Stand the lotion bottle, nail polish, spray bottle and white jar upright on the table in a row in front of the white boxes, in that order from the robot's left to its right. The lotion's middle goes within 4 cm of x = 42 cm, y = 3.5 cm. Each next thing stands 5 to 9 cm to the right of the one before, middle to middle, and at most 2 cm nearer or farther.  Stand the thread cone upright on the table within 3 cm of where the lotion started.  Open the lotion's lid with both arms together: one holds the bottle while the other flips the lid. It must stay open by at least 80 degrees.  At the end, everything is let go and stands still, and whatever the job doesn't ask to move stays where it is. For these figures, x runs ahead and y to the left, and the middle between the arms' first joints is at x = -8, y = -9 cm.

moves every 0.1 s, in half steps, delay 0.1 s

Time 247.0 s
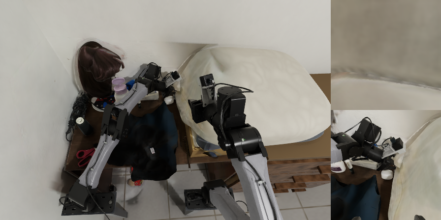C557 R529625344467547582593503536049 L521694407582554519522501402021

L477444518513496500490
L470428528518496497490
L454408538521488499490
L445386547528484499490
L446374543530478499490
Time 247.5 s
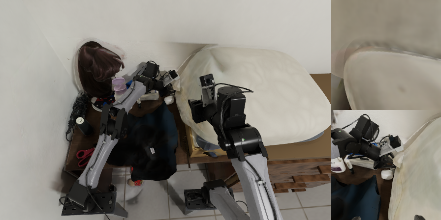C557 R529625344467547582593503536049 L515694409577559523528500404021

L455362536531474495490
L465374518527466494490
L473382512525458489490
L472392503523448487490
L473396500523440482490
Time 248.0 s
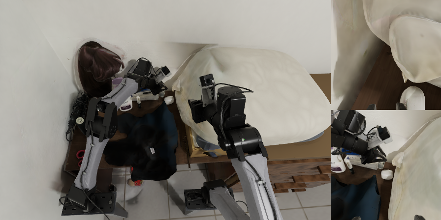C557 R529625344467547582593503536049 L502687406564566539550502414021

L469406492521434481490
L468410490521430480490
L468424496522432478490
L472432503524434476490
L484444518527442475490
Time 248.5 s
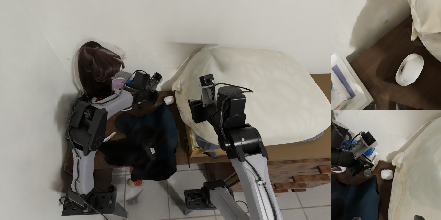C557 R529625344467547582593503536049 L493689394542571557580500440021

L491454529529448476490
L501460542533460477490
L506464552535468478490
L516462556535480478490
L520474549531488481490
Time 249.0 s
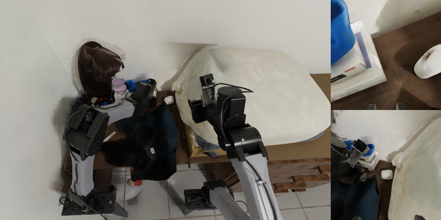C557 R529625344467547582593503536049 L488694394528568568593500463021

L524478542526496485490
L526480536521500486490
L527474532521502488490
L526476530518502489490
L526474530518502489490
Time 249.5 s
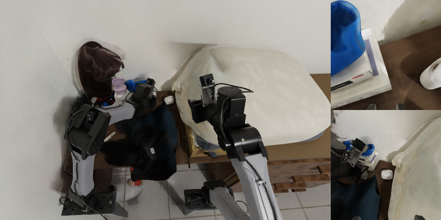C557 R529625344467547582593503536049 L488695396527565571594499465021

L526474530518502489490
L525474527516502490490
L522476522513502492490
L518476516511502493490
L512476514508502494490
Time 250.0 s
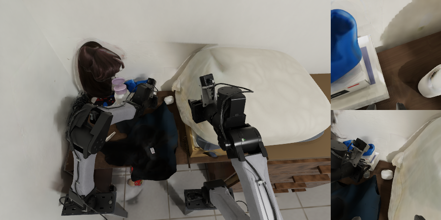C557 R529625344467547582593503536049 L490694398529560574594498465020

L509476511508502496490
L508478509506500496490
L504482506
L503490503
L502494501
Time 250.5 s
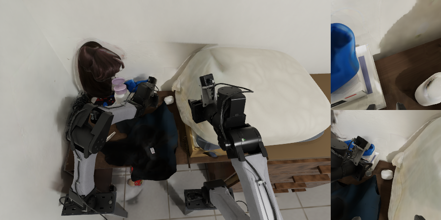C557 R529625344467547582593503536049 L491692399530558576594498465020

L500494500
L500496500
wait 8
L499502504
L499508508
L499512508
L500518506
L499526504
L499530502
L498528499497502503514
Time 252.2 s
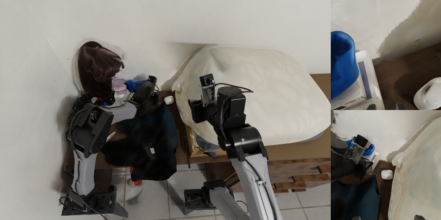C557 R529625344467547582593503536049 L491691400530556577594497465020

L498526499497502503514
L498524499497502503511
L499526497
L499526497
L499524496
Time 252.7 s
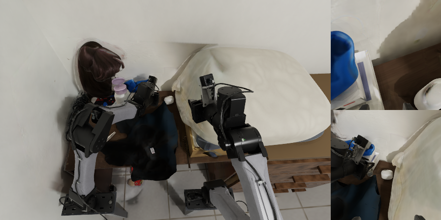C557 R529625344467547582593503536049 L492692401530556577594497465033

L499502496
L499480496
L498458493
L495442490
L478426472497498503500
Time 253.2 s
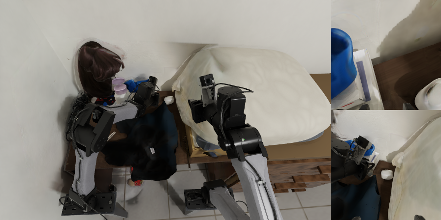C557 R529625344467547582593503536049 L492693401530557576594497465033

L462408456
L428402430497494503500
L396422405492492506500
L368462388485490508511
L357488384482490511511
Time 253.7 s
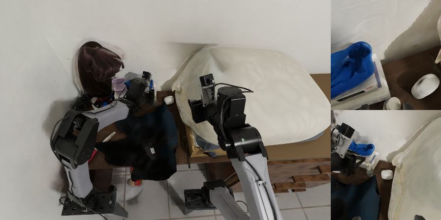C557 R529625344467547582593503536049 L481676391528556578595497468038

L357502382482492511517
L361504383482494509512
L365504385485496508518
L366506383485496508513
L368512382484498510517
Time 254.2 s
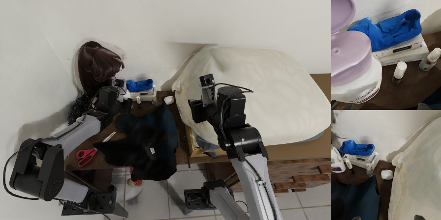C557 R529625344467547582593503536049 L452672373519560578597498477066

L373518379482498509511
L376522376480498508507
L382528371481500506500
L390534372479500506500
L398540374480502504500
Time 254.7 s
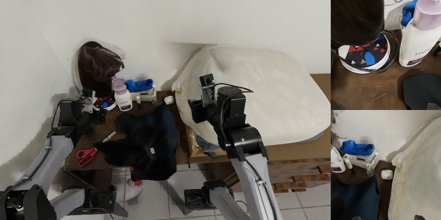C557 R529625344467547582593503536049 L422669356508561579599502488078

L420548396480506502500
L441558418482508498500
L479566455482514496500
L501570485487516496500
L517560493487514494500
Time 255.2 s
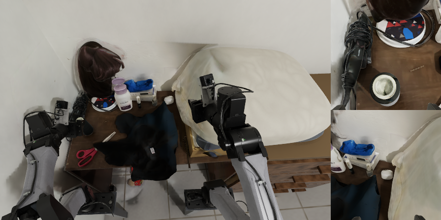C557 R529625344467547582593503536049 L406674346504566575600504491078

L516538490493510496500
L514514490501508498500
L514510490501506498500
L514512488499506497500
L515514486497504495500
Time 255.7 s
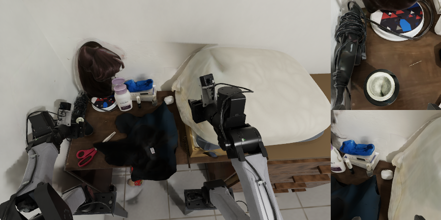C557 R529625344467547582593503536049 L406678347506568573599503489078

L513512485
L510506489
L506500494
L502498494
L501502496
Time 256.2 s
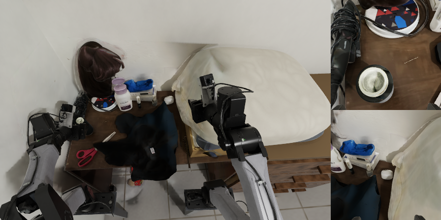C557 R529625344467547582593503536049 L408679345508568573599502487078

L501504496
L499504496
L501504496
L501504496
L499504496
L499504496
L499502497
L499502497
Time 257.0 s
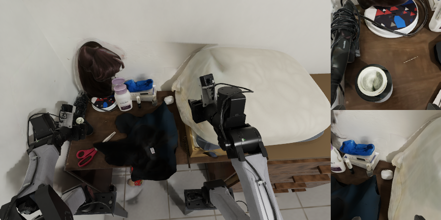C557 R529625344467547582593503536049 L408679345509568573599501487078

hold
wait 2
L496510511
L493520523
L488532538
L483540553
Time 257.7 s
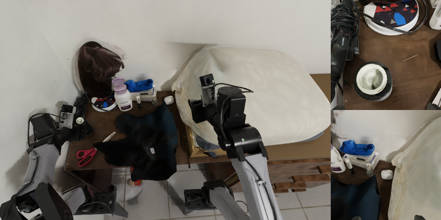C557 R529625344467547582593503536049 L407682345510570571599500487078

L485536560507500504500
L484528562511500506500
L488516557511498506500
L488510551511498506500
L490500539511496506500
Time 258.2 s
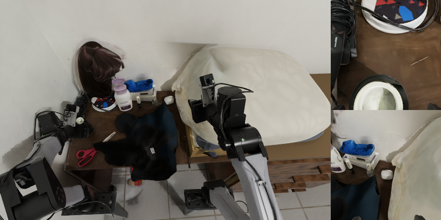C557 R529625344467547582593503536049 L406690352511571570599499485078

L490494530508496507500
L492492525506496506500
L491496520505496504500
L491496520505494504500
L491496520505494504500
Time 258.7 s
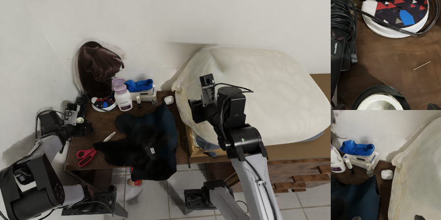C557 R529625344467547582593503536049 L406690354511569571599500485078

L493496517505496504500
L492498512
L494496506
L497498503
hold
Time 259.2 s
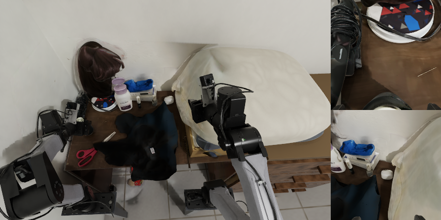C557 R529625344467547582593503536049 L405690356508568573599502487078

hold
hold
hold
L500500500498500499460
L500500500498500499460
L500500500498500499475
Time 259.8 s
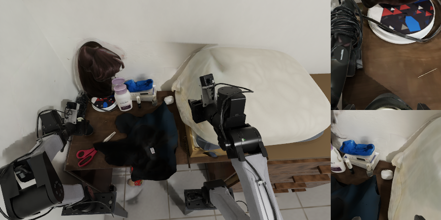C557 R529625344467547582593503536049 L405690356508568573599502487048

L502500501498500499486
L502500501498500499486
L500500500498500499486
hold
hold
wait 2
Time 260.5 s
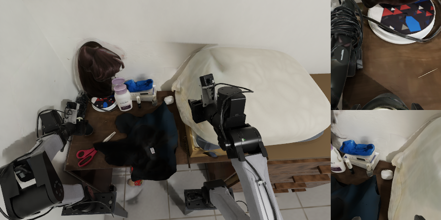C557 R529625344467547582593503536049 L405690356508568573599502487048

hold
hold
L503482499
L504466499
L522446505
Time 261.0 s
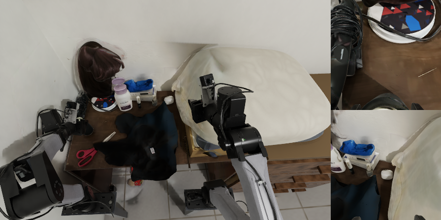C557 R529625344467547582593503536049 L405689356508570571599501487048

L540428513
L570418523506502500490
L589420531507500498490
L607430535503498497490
L614434537503496497490
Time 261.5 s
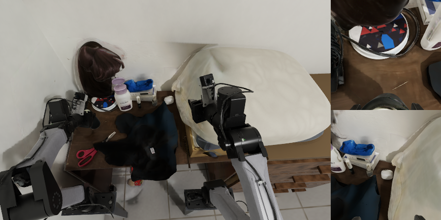C557 R529625344467547582593503536049 L421678361513570570598501481048

L615434540503492497490
L612438545504490495490
L608450550502486494490
L607458554499486496490
L605458557499486496490
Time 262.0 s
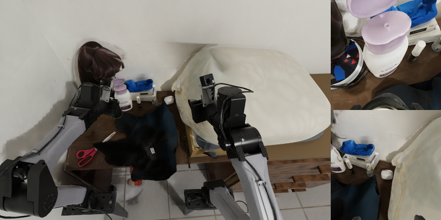C557 R529625344467547582593503536049 L450667370518569570597499476048

L606454564501486496490
L601456573505486497490
L599464578505488497490
L596478586505488497490
L595488590507490498490
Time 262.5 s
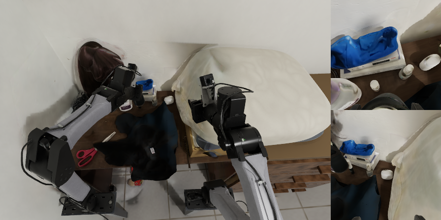C557 R529625344467547582593503536049 L476659385519568571597497476048

L596498594506490500490
L595506596508490501490
L589516600510492501490
L581530602510492501490
L561546598509492505490
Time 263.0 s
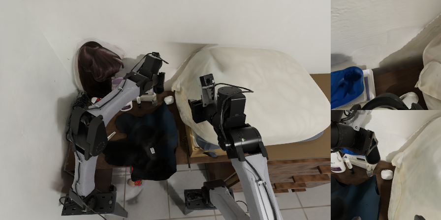C557 R529625344467547582593503536049 L500662405520565574597497477048

L543558594508490507490
L523566571503490509490
L512570552498492512490
L503562524494494513490
L498554506492494512490
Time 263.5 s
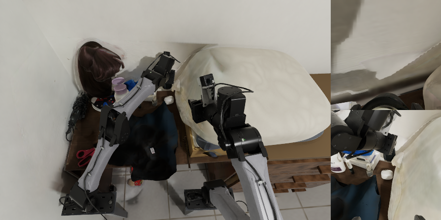C557 R529625344467547582593503536049 L508675420516564575598500479048

L491546489488494511490
L494534485489494509490
L496520492497494503490
L497510501502494501490
L496520507504494499490
